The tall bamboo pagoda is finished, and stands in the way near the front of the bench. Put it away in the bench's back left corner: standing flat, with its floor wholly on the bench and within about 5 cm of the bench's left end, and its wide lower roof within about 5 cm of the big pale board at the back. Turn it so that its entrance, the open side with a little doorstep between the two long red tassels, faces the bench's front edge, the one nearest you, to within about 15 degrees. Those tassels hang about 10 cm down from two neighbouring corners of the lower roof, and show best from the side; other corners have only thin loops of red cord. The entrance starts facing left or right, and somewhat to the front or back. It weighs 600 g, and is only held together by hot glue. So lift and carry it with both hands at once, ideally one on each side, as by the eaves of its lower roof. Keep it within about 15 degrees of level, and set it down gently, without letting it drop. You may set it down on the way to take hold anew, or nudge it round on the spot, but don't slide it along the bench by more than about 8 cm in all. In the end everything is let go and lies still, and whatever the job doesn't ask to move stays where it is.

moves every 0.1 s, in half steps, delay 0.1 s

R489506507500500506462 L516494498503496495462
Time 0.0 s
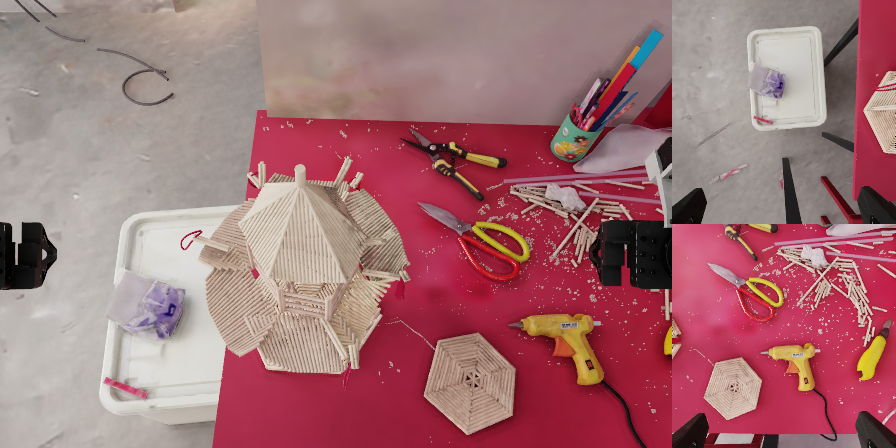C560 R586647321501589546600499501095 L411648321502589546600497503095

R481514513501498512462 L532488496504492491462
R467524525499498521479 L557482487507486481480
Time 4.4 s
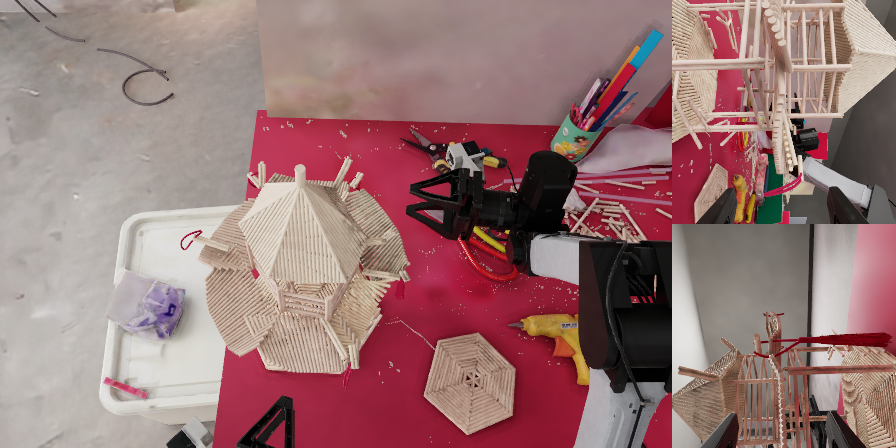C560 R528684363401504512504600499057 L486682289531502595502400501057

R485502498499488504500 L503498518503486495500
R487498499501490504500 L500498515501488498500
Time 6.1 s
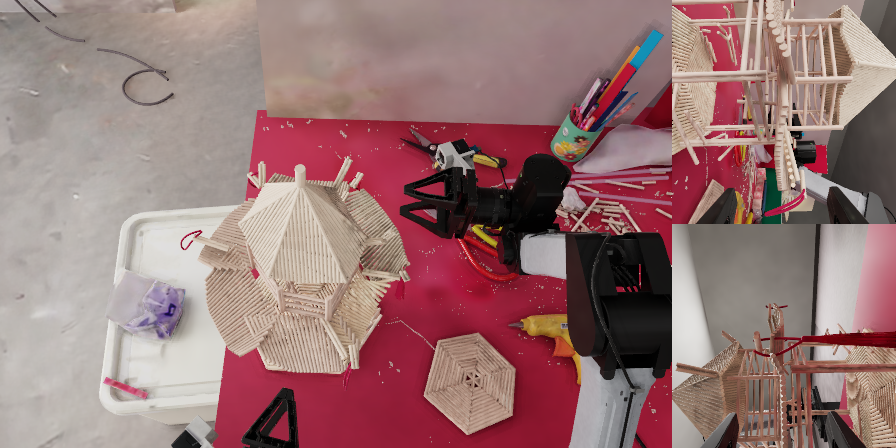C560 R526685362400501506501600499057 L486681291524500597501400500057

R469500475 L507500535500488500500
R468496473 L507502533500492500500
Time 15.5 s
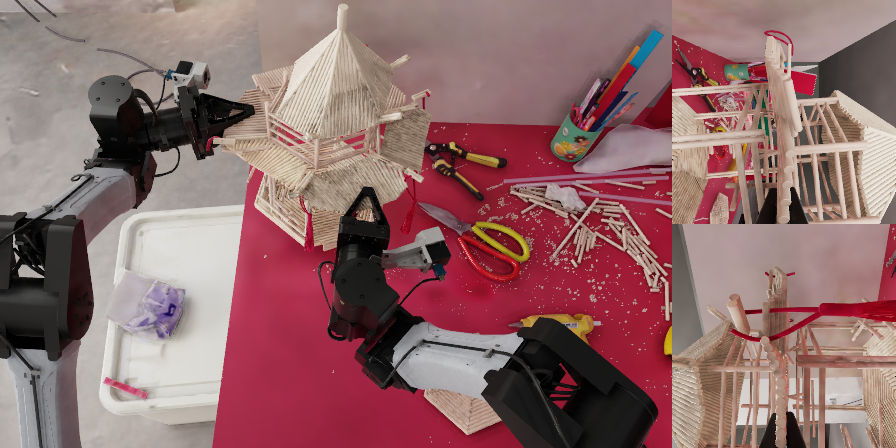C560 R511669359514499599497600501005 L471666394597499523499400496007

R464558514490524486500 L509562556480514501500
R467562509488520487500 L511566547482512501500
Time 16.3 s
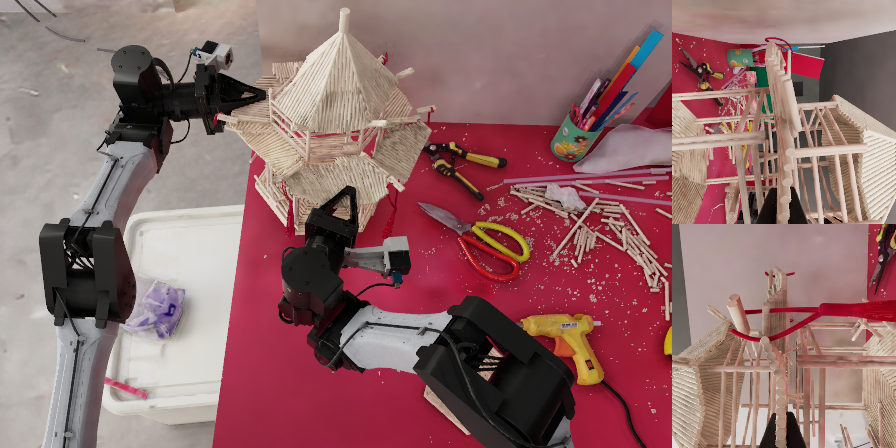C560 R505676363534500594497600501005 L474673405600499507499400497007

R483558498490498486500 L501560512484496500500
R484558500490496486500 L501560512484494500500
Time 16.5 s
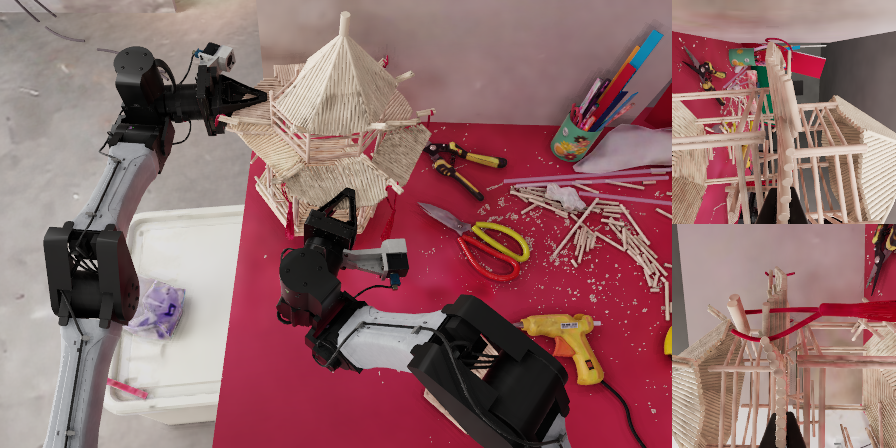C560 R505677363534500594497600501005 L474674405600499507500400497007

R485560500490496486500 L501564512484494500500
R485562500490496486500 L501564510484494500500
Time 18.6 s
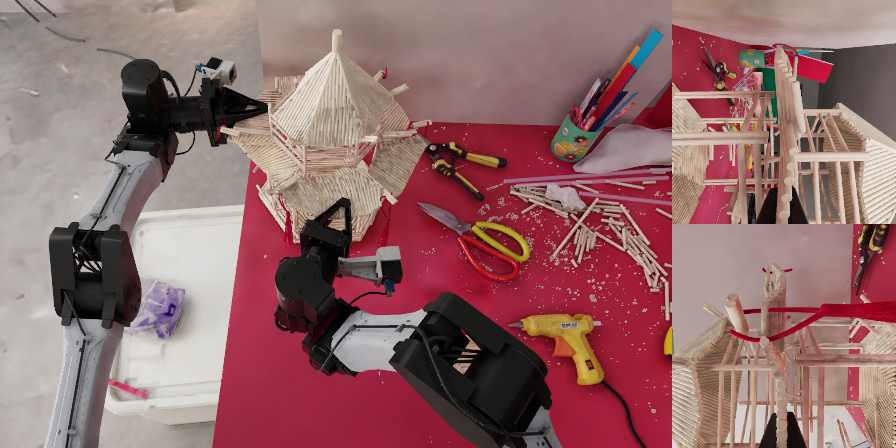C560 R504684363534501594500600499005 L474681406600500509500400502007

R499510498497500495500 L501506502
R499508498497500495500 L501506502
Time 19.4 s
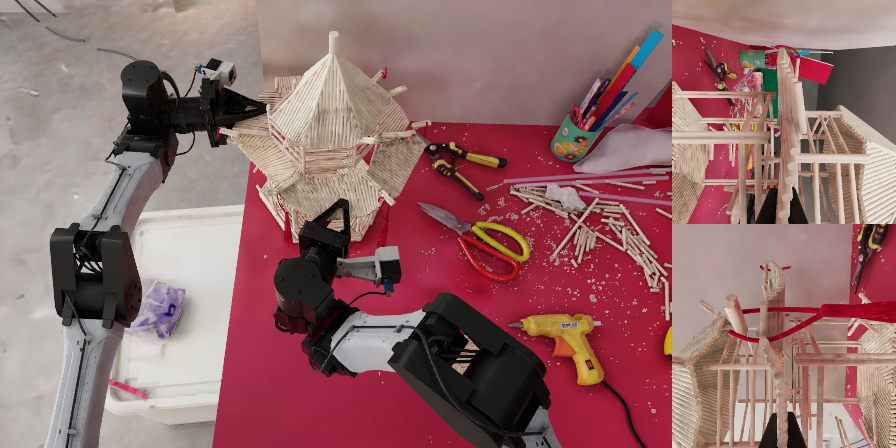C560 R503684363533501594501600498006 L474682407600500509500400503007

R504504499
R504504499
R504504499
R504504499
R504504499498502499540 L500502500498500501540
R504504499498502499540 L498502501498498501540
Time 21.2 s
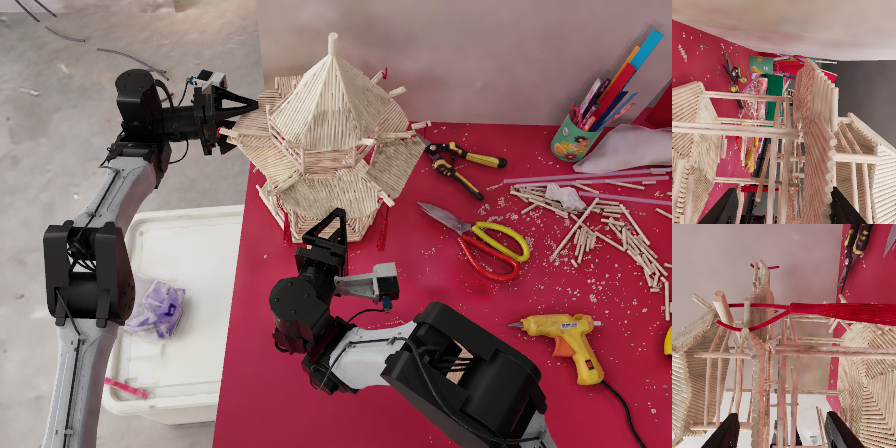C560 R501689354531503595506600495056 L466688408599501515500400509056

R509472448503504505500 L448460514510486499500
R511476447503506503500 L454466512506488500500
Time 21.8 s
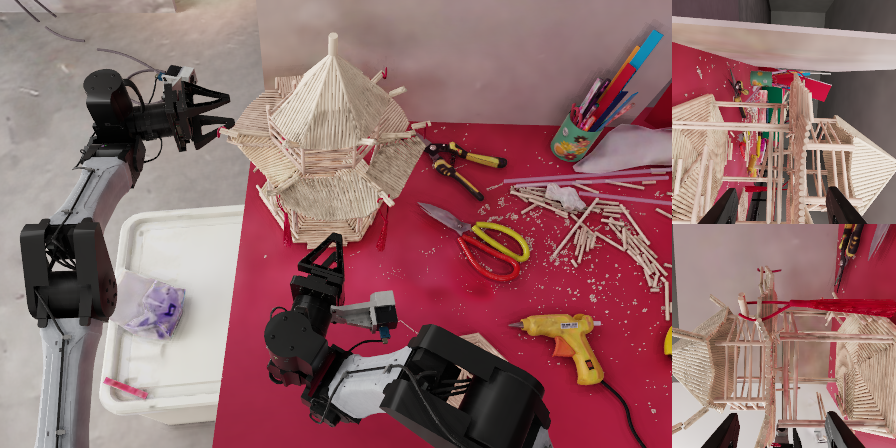C560 R501688346531502595503600497056 L457687410598501521500400505056

R509480471 L472468510502490499500
R507482471 L473468509502490499500
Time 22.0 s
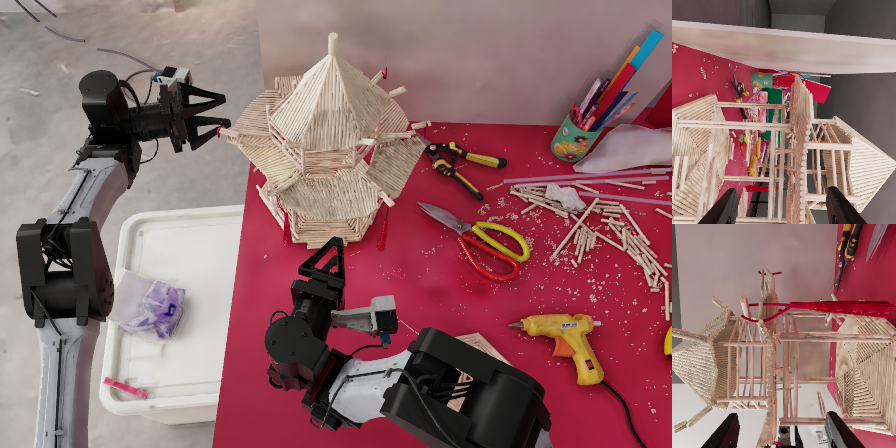C560 R501687344531502595502600497056 L455687410598501522500400505056

R507482471 L473468509502490499500
R507484471 L473468509502490499500
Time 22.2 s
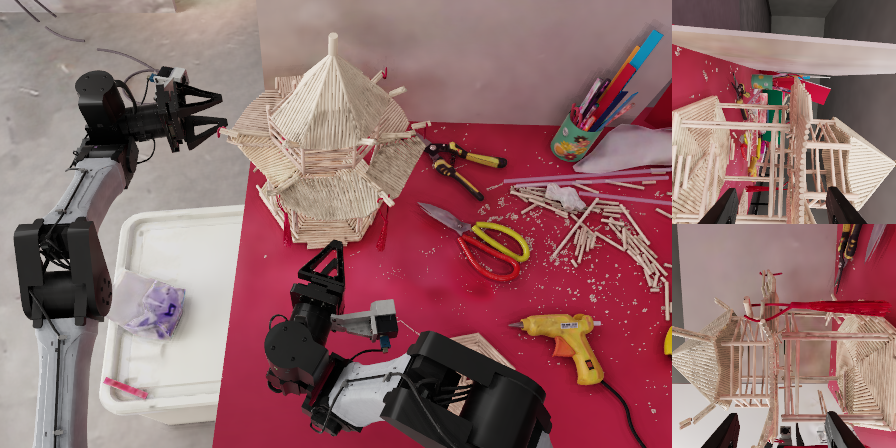C560 R501687343531502595502600498056 L454687411597501523500400505056

R506484478 L478466510502490499500
R508484483 L484468509502492499500
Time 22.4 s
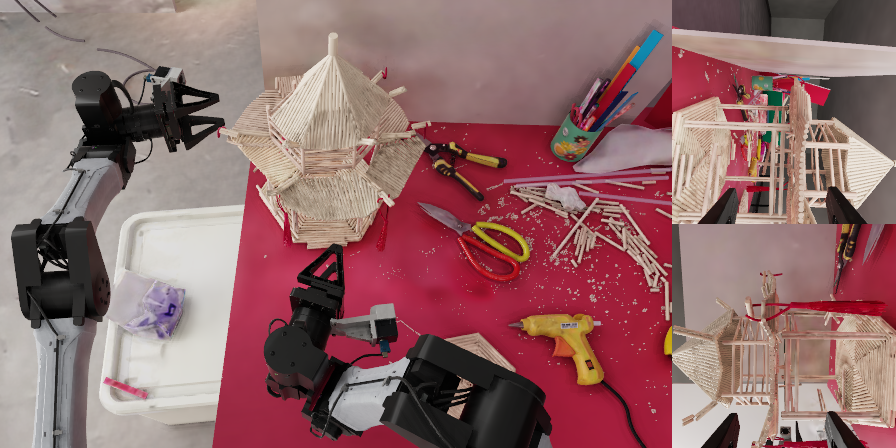C560 R501687341531502595502600498056 L453687411597501523500400505056

R509484487 L489468507502492499500
R508484490 L491468506502494499500
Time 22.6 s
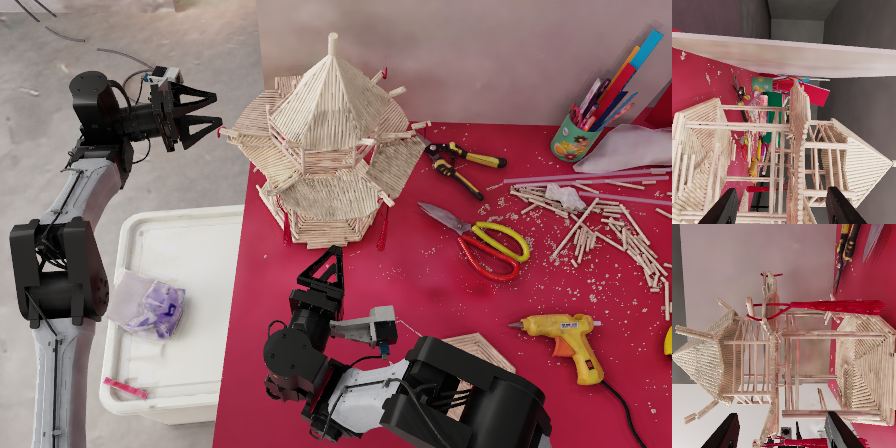C560 R501687341532502595502600498056 L452687411597501524500400505056

R508484490 L491468506502494499500
R508484490 L491468506502494499500
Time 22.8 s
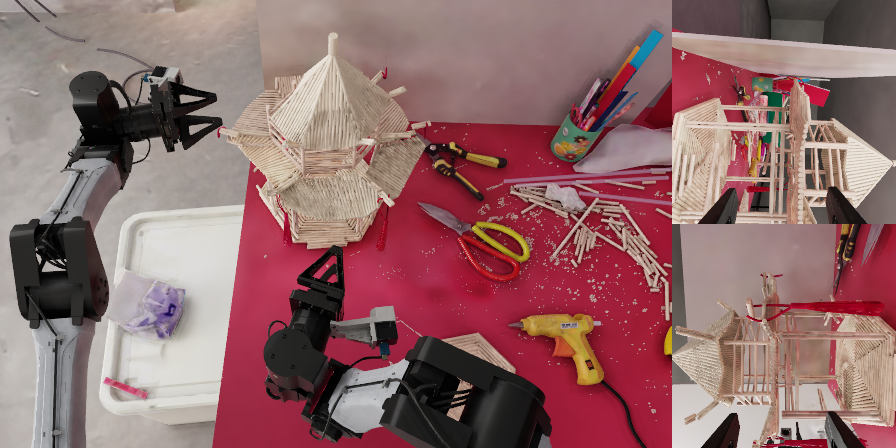C560 R501687341532502595502600498056 L452687411597501524500400505056

R506486490 L491470506500494500500
R503494495 L493476504
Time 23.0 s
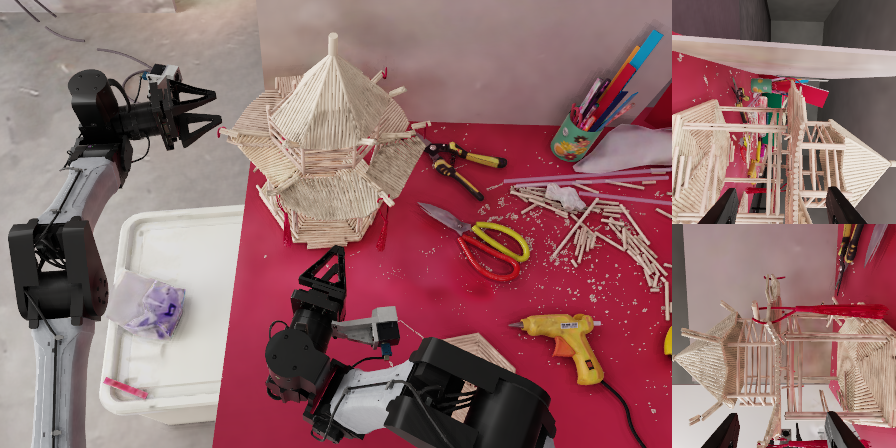C560 R502685340532501595502600498056 L452684411597500525500400503056

L495492503
R500504500 L499508502
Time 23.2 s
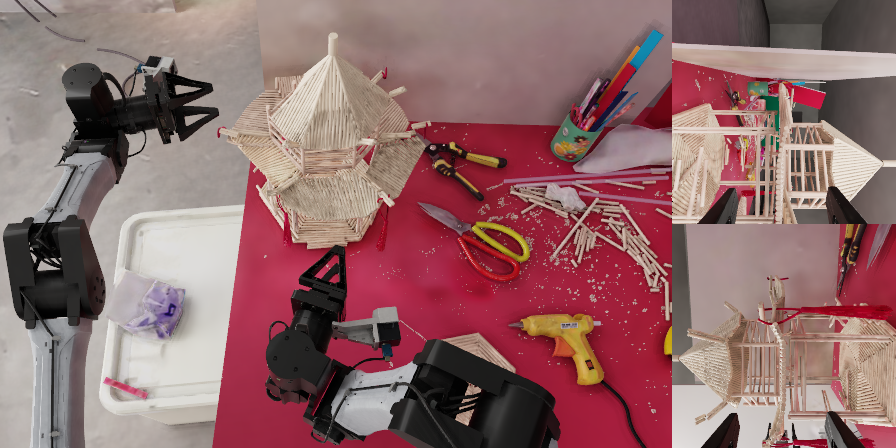C560 R502684340532501595502600498056 L451680412596500526500400501056

R500504500 L501520502494500500500
R500504500 L502520499494500500500
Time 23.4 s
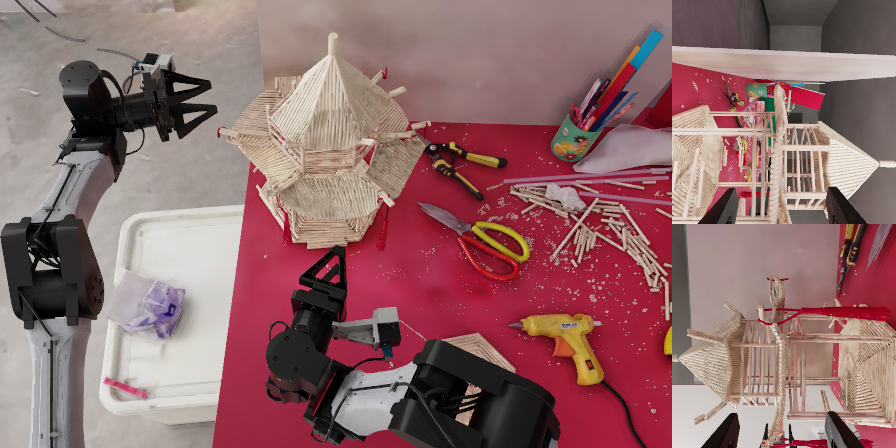C560 R502684340533501595503600498056 L451680412596500527500400502056

L502518499
L502516499
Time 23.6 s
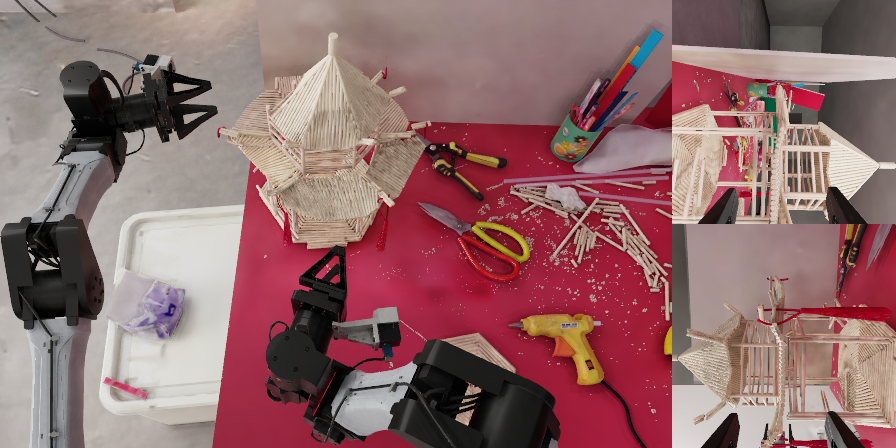C560 R502685340533501595503600498056 L451681412596500527500400503056

L502510499
L502508499
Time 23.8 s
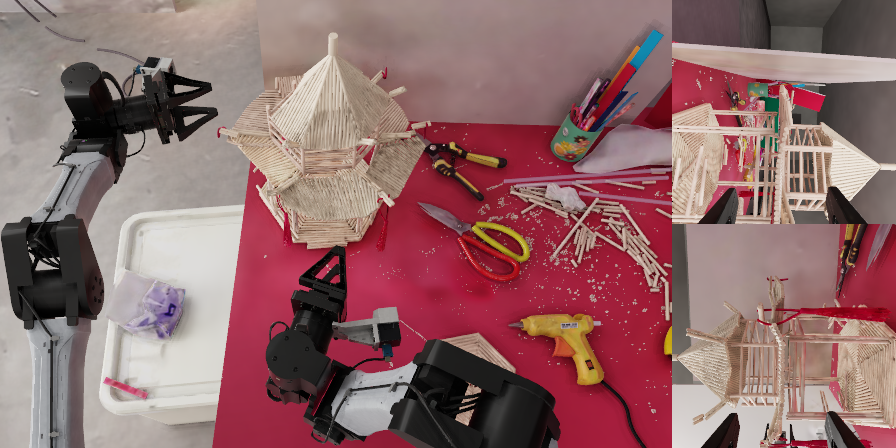C560 R502685340533501595503600497056 L451682412596501527499400504056

L502508499
L502508499
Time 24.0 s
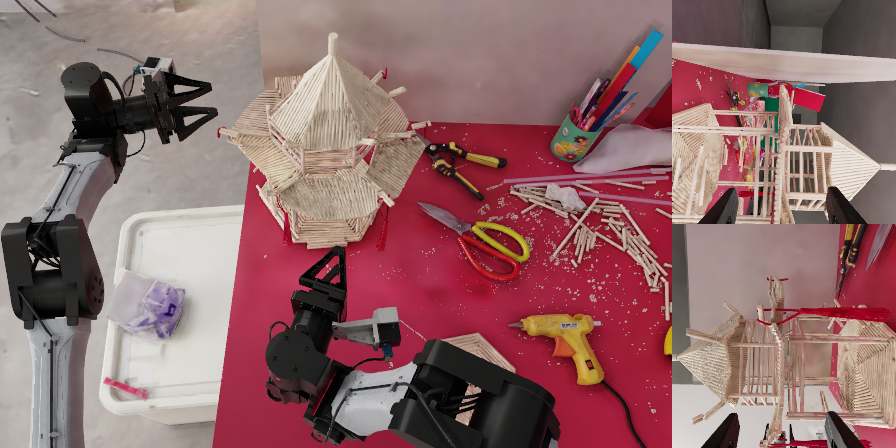C560 R502685340533501595503600497056 L451682412596501527499400504056

L502508499
L502508499
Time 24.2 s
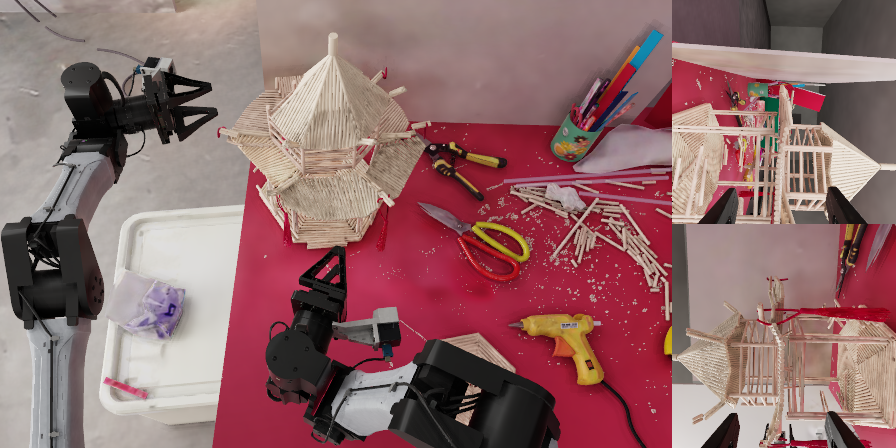C560 R502685340533501595503600497056 L451682412596501527499400505056

L502506499
L502506499
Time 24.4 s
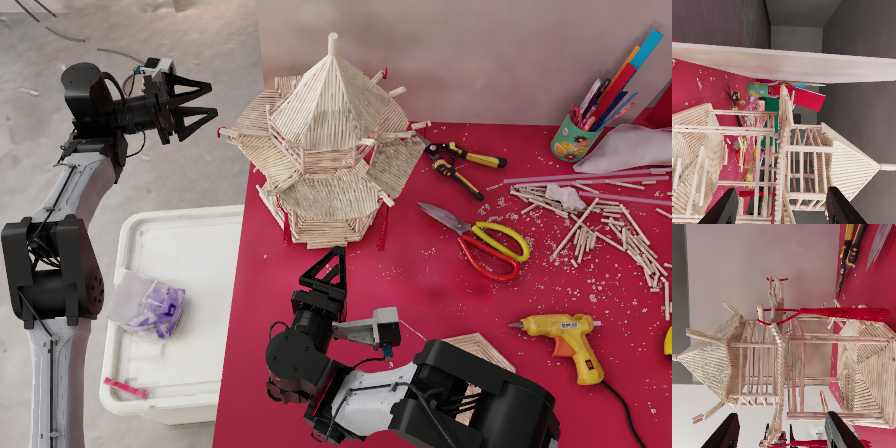C560 R502685340533501595503600497056 L451682412596501527499400505056

L502504499
L500504500
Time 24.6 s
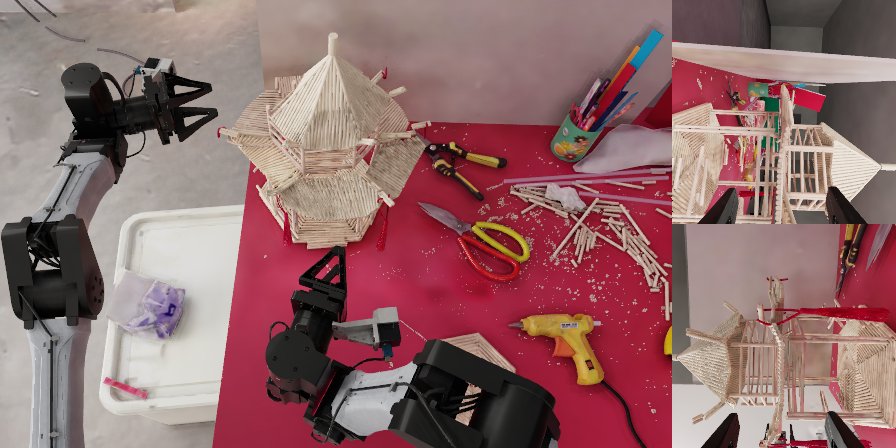C560 R502685340533501595503600497056 L451682412596501527499400505056

hold
hold
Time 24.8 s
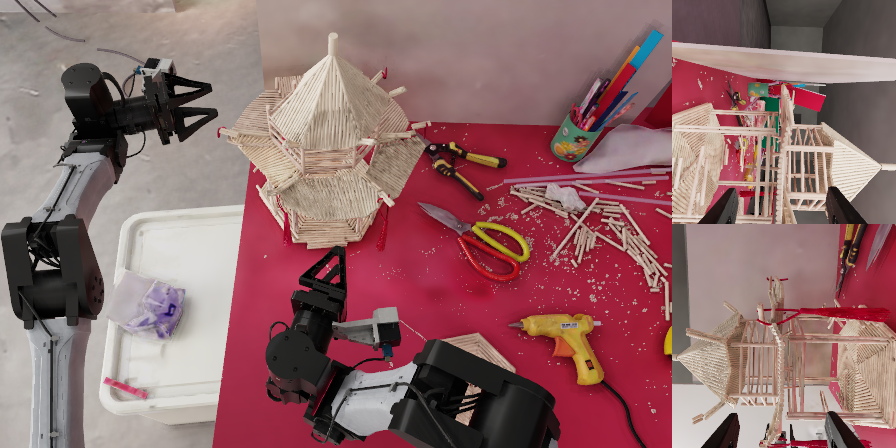C560 R502685340533501595503600497056 L451682412596501527500400505056

hold
hold
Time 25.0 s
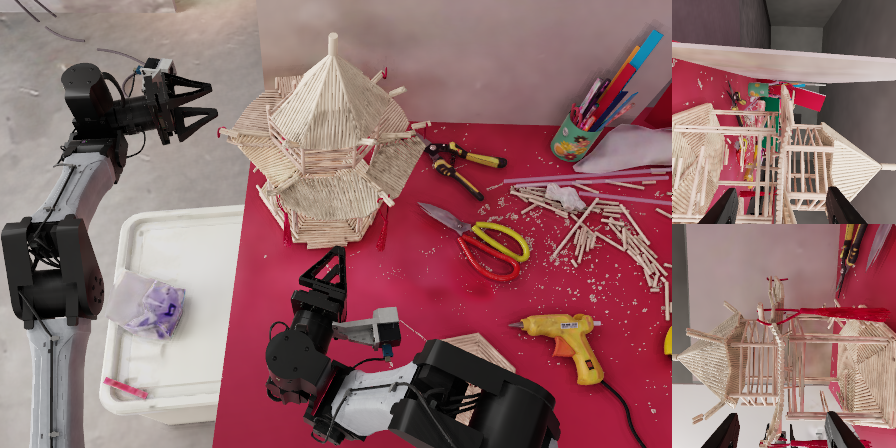C560 R502685340533501595503600497056 L451682412596501527500400504056

done
